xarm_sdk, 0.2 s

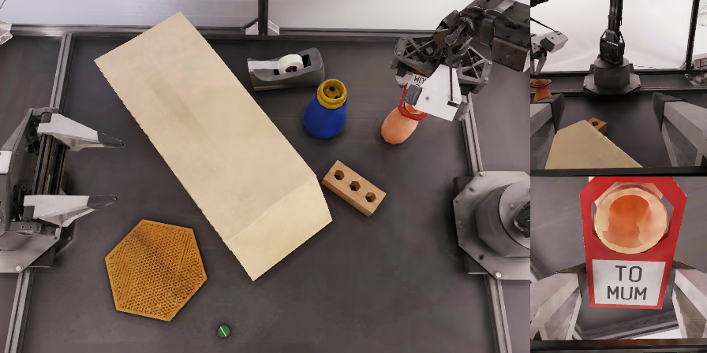R 238 -288 126, 6 -2 -100, 32 95 0, 52. L 0 177 317, -1 -100 5, -100 1 -1, 61. Camera -148 -5 773, 30 0 -95, 1 -100 1
right.set_servo_cartesian([237.9, -288.0, 126.0, -180.0, 3.6, 161.5])
right.set_gripper_position(726)
left.set_servo_cartesian([0.2, 176.6, 317.3, -9.7, -86.9, 99.4])
left.set_gripper_position(850)

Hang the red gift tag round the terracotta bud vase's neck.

right.set_servo_cartesian([235.1, -291.3, 124.8, -179.2, 9.0, 162.0])
right.set_gripper_position(568)
